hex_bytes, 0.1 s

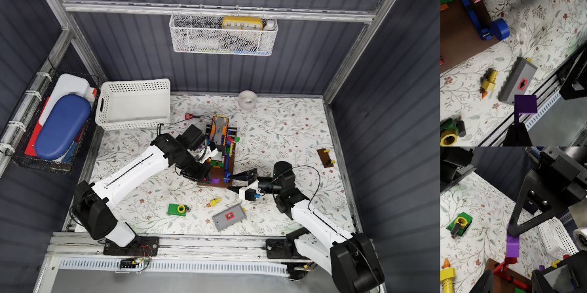R 53 795 294, -98 15 13, 1 -63 77, 37. L -30 798 302, 51 84 -16, 73 -52 -44, 3. Camera 981, 1 88 48, 100 -2 0

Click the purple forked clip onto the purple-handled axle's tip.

8017FF8047FE7F880099E800800800800800800FFF
